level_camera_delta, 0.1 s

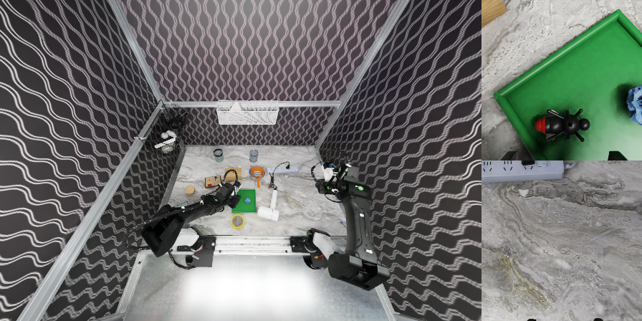R 411 661 363, 1 82 57, 100 -1 0, 36. L -42 834 378, 39 77 50, 79 -1 -61, 58. Camera 887, -1 78 63, 100 1 0

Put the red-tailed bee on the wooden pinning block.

R500500500500500500501 L506515509504498498501
